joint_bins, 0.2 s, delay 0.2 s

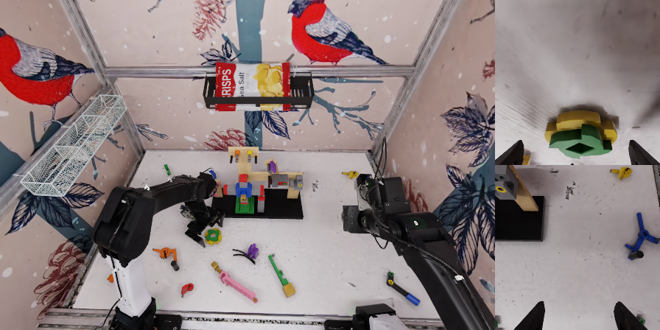R joints 8 54 60 -58 6 6, 249 -287 214, 60 0 -80, -1 -100 0, 59. L joints -20 109 71 -56 15 -77, 285 153 23, -15 -22 -96, 84 -55 -1, 89. Camera -120 -6 802, 70 4 -72, 3 -100 -2

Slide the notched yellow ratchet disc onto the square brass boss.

128 128 128 128 128 128 165 128 130 128 127 129 129 249
